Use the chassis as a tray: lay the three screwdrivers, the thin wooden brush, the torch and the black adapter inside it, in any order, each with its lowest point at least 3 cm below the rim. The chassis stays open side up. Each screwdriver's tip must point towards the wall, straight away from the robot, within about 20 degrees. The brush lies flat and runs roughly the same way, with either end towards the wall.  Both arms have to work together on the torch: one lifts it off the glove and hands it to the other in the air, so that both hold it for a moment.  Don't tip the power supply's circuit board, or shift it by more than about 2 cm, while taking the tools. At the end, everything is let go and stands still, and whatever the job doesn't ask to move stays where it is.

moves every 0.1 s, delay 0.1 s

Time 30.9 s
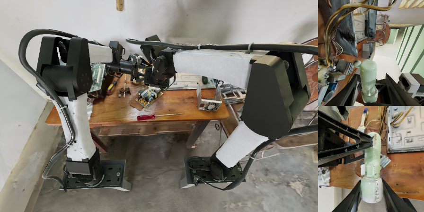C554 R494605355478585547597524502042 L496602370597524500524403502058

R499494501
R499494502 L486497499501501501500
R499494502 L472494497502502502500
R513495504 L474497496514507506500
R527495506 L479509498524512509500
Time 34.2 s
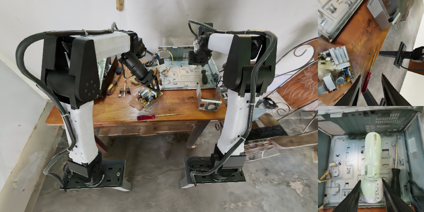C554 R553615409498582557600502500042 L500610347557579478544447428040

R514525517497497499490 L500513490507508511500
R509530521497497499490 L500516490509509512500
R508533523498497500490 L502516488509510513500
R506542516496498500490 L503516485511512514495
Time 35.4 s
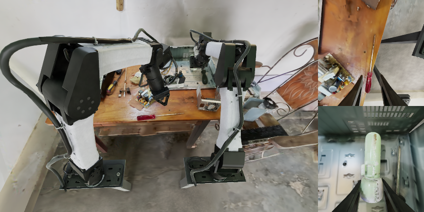C554 R559630422500583556600499502042 L508615336527596489526481405032

R500505499 L497513494508507511500
L496512496508506510500
L496511497507505510500
L496511495507506510500
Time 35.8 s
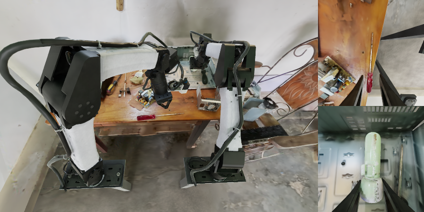C554 R559632422499584555600500503042 L509617333520598494520490403031

L497511495507506510500
L496511497506504508500
L495509500505502506500
L493508502503501505500
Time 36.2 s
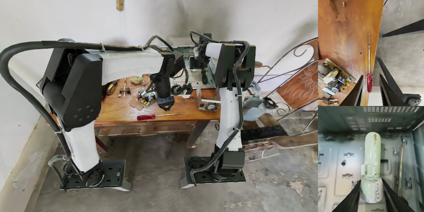C554 R559632422498583555600500503042 L511618331514599498515495401031

L493507502502500505500
L494507501502500504500
L494507501502500504500
L495507500501500504500
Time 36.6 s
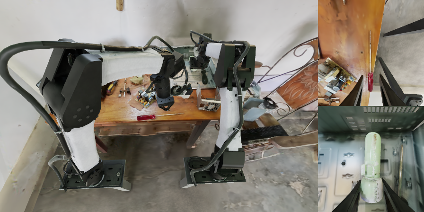C554 R559632422498583555600500503042 L510618332513599499514497401031

L497504501
L499503501
L500503500
L500502499
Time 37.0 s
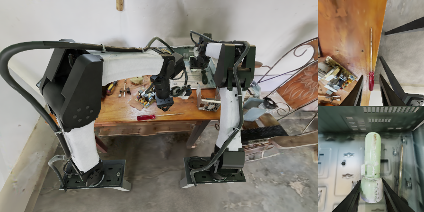C554 R559632422498583555600500503042 L509619332510599500514499401031

L500502499
L500502500
L500502500
L500502500
L500502500
L500502500
L500502500
R500500500499500500516 L502514500
R500500500499500500517 L504526500
R500488496500500500515 L504539498
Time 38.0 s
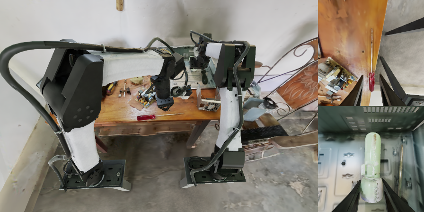C554 R559632422498583555600500503049 L510620333511599502514500401031

R500476493 L502545495
R500465484499500500500 L501536495
R499450479500499500500 L500525496
R499447482 L500515498
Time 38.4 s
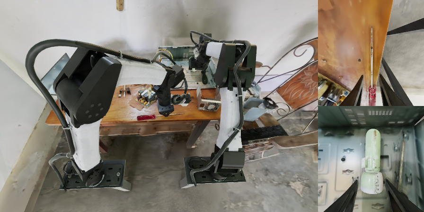C554 R559630418498586551600500503057 L511632333510599501513499401031

R497452476501498501500 L500510498
R495464466497497501500 L500508497
R494472461495496502500 L499507497
R493470461496495502500 L500506498
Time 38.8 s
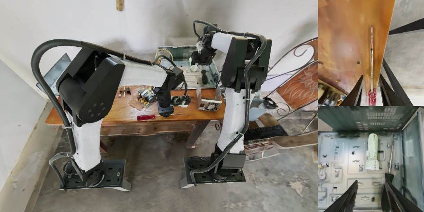C554 R559618411498586551600500504057 L511634333510599501513499401031

R492467460497495502500 L499506498
R492467461497495502500 L499506498
R491467461497495503500 L499505498
R491469460496495503500 L500503498
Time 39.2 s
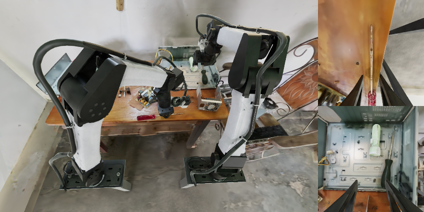C554 R558610399495589546600502507057 L511635332510600500513499401031

R491471460496495503500
R491471460497495503500 L500500500500500499469
R491471459497495503500 L500500500500500499469
R491472459496495503500 L500499500500500500491
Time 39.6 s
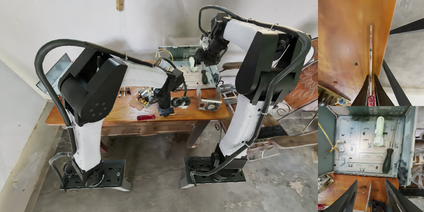C554 R556602387492591541599505510057 L511636332510600500514499401007

R491472459496495503500
R491473458496494503500
R492479468498495502500
R494487481499496502500 L499486500
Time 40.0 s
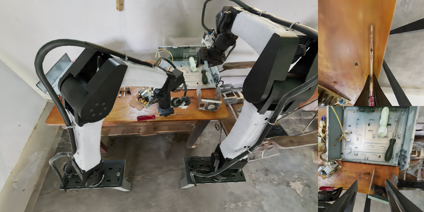C554 R554594376489593536599507514057 L511636332510600500514499401004

R495495488499497501500 L499476500
R495499490 L501474502
R496499491 L504468507504500496497
R496499491 L506463509505500495497
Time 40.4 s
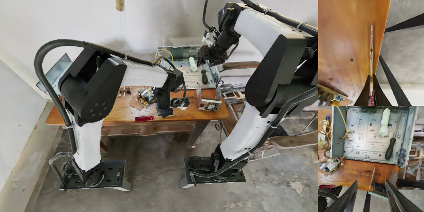C554 R554592374488593536599507515057 L509635330506600496514495401004

R496499491 L506460510506501495497
R496498493 L507461512506501494497
R497496496 L506465511506501494497
R498497497 L505468509506501495497
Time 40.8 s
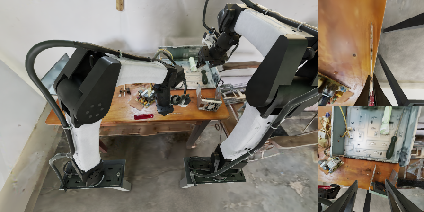C554 R554592373487593534598508516057 L509630329506600496514495401004

R499499498 L505469508506501495497
R499500499 L505468509506501495497
L504468510506501495497
L505470510506501495497
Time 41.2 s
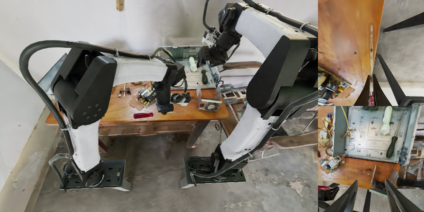C554 R553592372487593535598508516057 L508627329506600496514495401004

L505473509506501495497
L505476509506501495497
L505477509505501495497
L504477508505501495497
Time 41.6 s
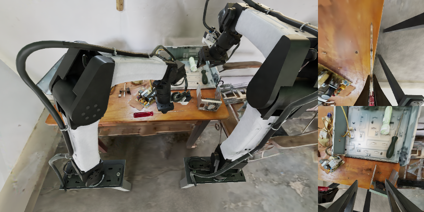C554 R553592372487593535598508516057 L509625329506600496514495401004

L505477509505501495497
L504481508505501495497
L502489505503501497497
L499497501
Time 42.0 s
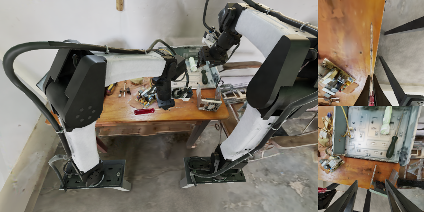C554 R553592372487593535598508516057 L510620331510599500513499401004

hold
hold
hold
L495500504499496496497
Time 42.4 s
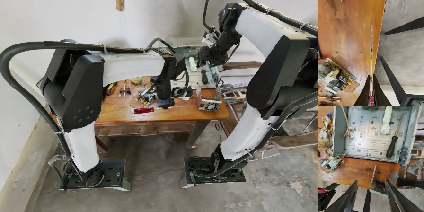C554 R553592372487593535598508516057 L510619331511599501513499401004

L490499507498493492497
L483497510496489487497
L479498508494488484497
L479499507492487482497
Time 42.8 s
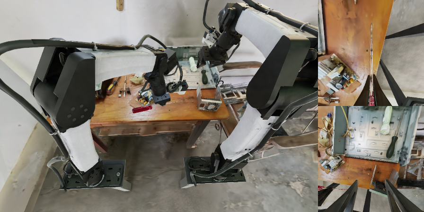C554 R553592372487593535598508516057 L506618336520598502521497402004

L481500505491487481497
R495500499500501501500 L484499505490486480497
R490501497 L486498505489486480497
R481501494499501502500 L488498506489485480497
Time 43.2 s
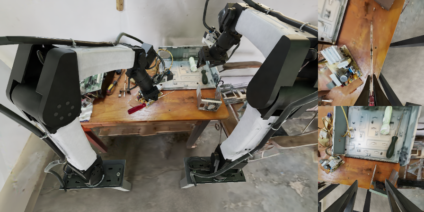C554 R553592372486593535598508516057 L498616342538592501535487407004

R474502491 L489497507489485480497
R469502489499502503500 L490497506488484480497
R468501488499503503500 L491496507488483480497
R468501489499504503500 L493496508487483480497
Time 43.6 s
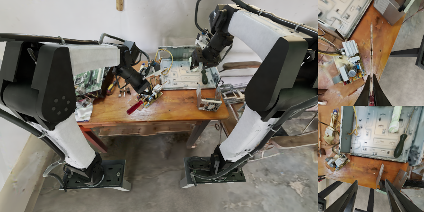C554 R544593369484593532598511518057 L493614348555584504547473416004

R469501489499505503500 L494496509485482480497
R469502489500505503500 L496498510484482480497
R469502489500506502500 L497500510483482481497
R469502489499506502500 L499504510480482481497
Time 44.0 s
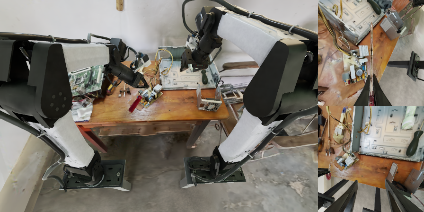C554 R531593365479593530597516517057 L489608356570571512556457429004

R470502489499506502500 L500507510478482482497
R471503490499506502500 L502509512476483482497
R471503490500506502500 L503509513475483482497
R471502490500505502496 L505506516475483481497
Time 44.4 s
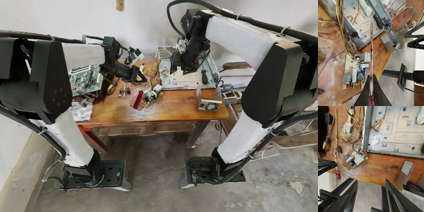C554 R521594361477593529597519516057 L488607361577562516559442444004

R471502489499505502500 L506502519475484481497
R471502490499506502500 L509500520474485481497
R472503492500506502500 L510500521475486482497
R481503496500505501500 L509503514479490486497
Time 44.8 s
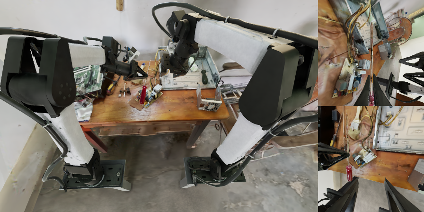C554 R510594357475593527596522514054 L489605368583551520555425464004

R485504497500505500500 L509504512479492487497
R486505498500505500500 L510505512480493488497
R485505498500504500500 L510505513482493489497
R487505500500504500500 L510506509483495491497
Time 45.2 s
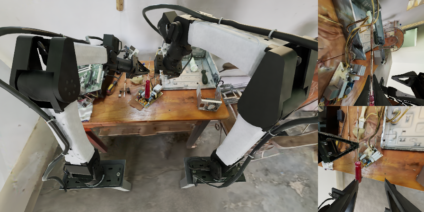C554 R503593354473592527596525512054 L492602373587544521548414481004

R490506502500504499500 L510507507484496492497
R491506503501503499500 L510508507486497492497
R491506504501503499500 L510509507487498493497
R492506504501503499500 L511510506487498493497
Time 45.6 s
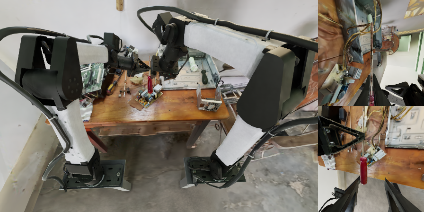C554 R500594353472592526596526511054 L493601376588541522544411491004

R492506504500503499500 L511509506488498493497
R492506505 L510510504489499494497
R494505506 L510511501490500496497
R496503507 L509511500492501497497
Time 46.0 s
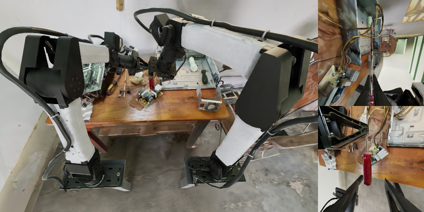C554 R498595352472593525596526510054 L493600378589538523540408498004

R497501507502502499500 L509511499494502497497
R498501507502502499500 L509512498494502498497
R498501507502502499500 L508513498494502498497
R497501507503502499500 L508513498495502498497
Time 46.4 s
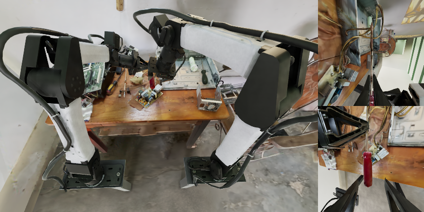C554 R498595352472593525596526509054 L494600379590538522539408499004

R497501507 L507512498495501499497
R499500504 L505507498497501499497
R500500503 L502502499
hold
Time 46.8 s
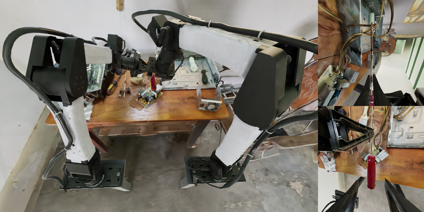C554 R497595353474593527596525508054 L495603378590538519538408503004

hold
hold
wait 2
R499508502499498500500
R497516504
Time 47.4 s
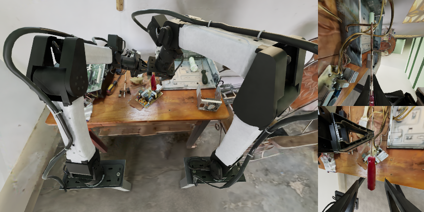C554 R497595354474592529596525508054 L496603378591538519538407503004

R498521504499497500500
R500524501498496499500
R503524496496496498500
R504523495496496498500
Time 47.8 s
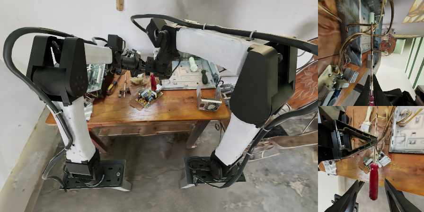C554 R495598357472591531596526510054 L496603378591538519538407503004

R504518494496496498500
R504515493496497498500
R505513493496497498500
R505512493496498498500
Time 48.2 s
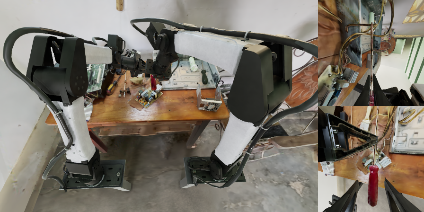C554 R495600358472591530596525511054 L496603378591538519538407503004

R505512493496498499483
R505512493496498499483
R504511494497498499483
R502506497498499500491
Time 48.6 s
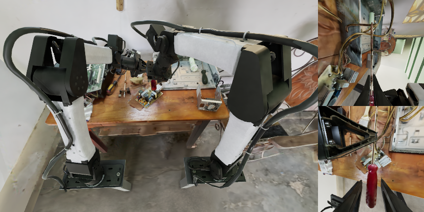C554 R495602357473592528596524512036 L496603378591538519538407503004

R501503498499500500467
R501501500499500500470
R502501500500500499477
R502501500500500499477
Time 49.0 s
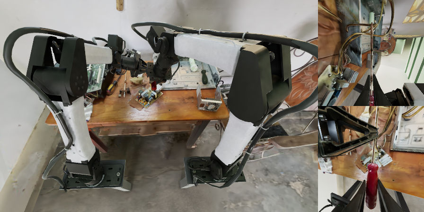C554 R495603356472592527596525513023 L496603378591538519538407503004

R503501500500500499477
R502501500 L500500500500500500527
R502501500 L500500500500500500527
L500500500500500500517
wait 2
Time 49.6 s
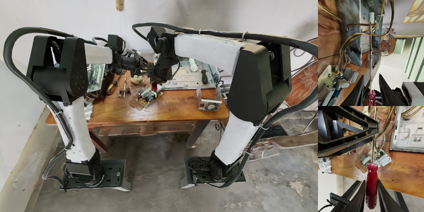C554 R496603356472592526596525513023 L496603378591537519538407503029

hold
L487496497500500501500
L473491495500500502500
R513499503 L463491498503502510500
R526499507 L456489506509504516500
R538499513504501500490 L466494512514506519500
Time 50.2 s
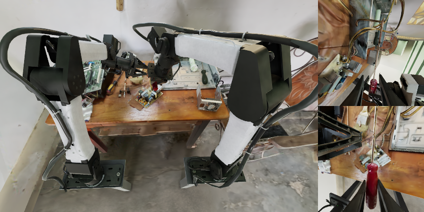C554 R499605357474593526597524511023 L487600375588544514543411513029

R539495516509500500490 L474506513514507521500
R536490518513499500490 L480515510510506521500
R534487522513497499490 L480516510508505521500
R534489526512497497490 L479515510506504521500
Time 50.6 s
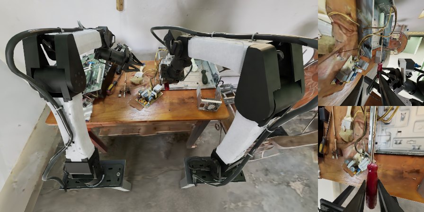C554 R512608362477592531597521510023 L481601378582556514556417503029

R533492528511497496490 L479514510505504521500
R531495531508496494490 L479514509505504521500
R529499533505495493490 L479514509504504521500
R527500539503495492490 L479515508503504521500
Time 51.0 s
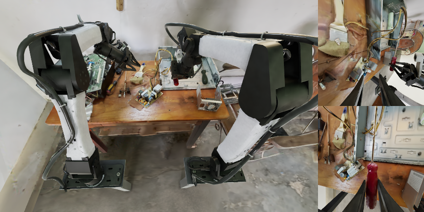C554 R523608370480591536598517512023 L476604380571569513570429497029

R518495529504496494490 L484512506503503516500
R516492532503496493490 L483512505502503516500
R516492537501496492490 L483512504501503517500
R520495547500496491490 L481512506502503519500
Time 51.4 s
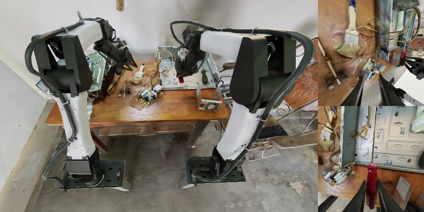C554 R529610378485593533598511515023 L471606383560579513580440494029

R517496535502497493490 L485511504501503515500
R513504530502497494490 L486511504501503516500
R509511529501497494490 L485512504501504518500
R509517531501497494490 L485512504501504519500
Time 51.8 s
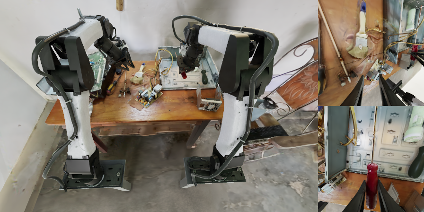C554 R534613387490595529598505518023 L467608385550586513587451492029

R508527525501498495490 L483513505501504521500
R506530520502499497490 L481513505501504522500
R503527520504500498490 L481512505500504521500
R503531514 L478513505500505524500
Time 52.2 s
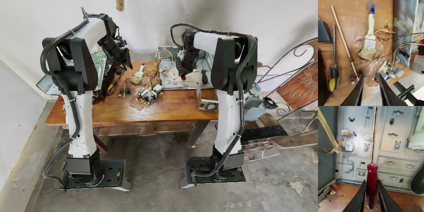C554 R535624394493596528598501520023 L463611387535593513593466489029

R504535509 L476513507501505525500
R504529505 L480511505501504521500
R504517503 L478511505500504523500
R504505504 L476511505500504525500
